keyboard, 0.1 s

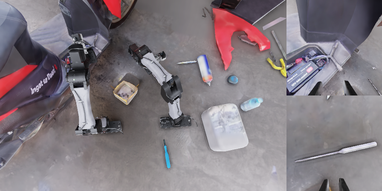R 64 1125 492, 41 90 15, 48 -7 -87, 17. L -279 872 480, -8 56 82, 98 -12 17, 32. Camera 1298, 0 96 27, 100 0 0

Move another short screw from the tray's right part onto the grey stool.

R> a10 f2 s4 q1 x1
